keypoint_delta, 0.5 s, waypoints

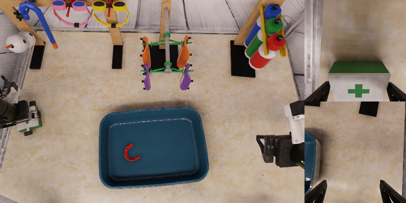R 327 536 90, -5 85 52, 100 1 7, 87. L -461 723 190, 0 100 2, 96 0 27, 90. Camera 754, 0 94 34, 100 0 0

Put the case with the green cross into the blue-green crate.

R500500500496500499505500500 L500512497504499502495500499
